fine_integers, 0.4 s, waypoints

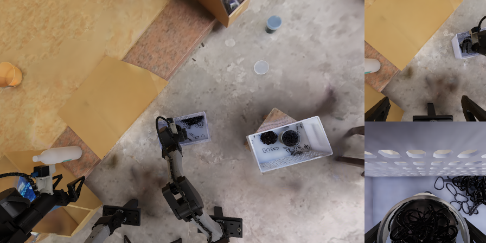R 451 -8 41, 41 8 -91, 21 -98 1, 89. L 271 298 468, 46 -1 -89, 1 -100 1, 93. Camera 450 -202 1021, 6 16 -99, 2 -99 -16
45122,-781,4073,-30153,-3302,-6674,8917,27098,29761,46817,30385,144,7489,9320

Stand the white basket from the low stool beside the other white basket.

44528,-2242,15496,-30107,-3393,-6656,8880,27089,29757,46818,30384,145,7485,9320
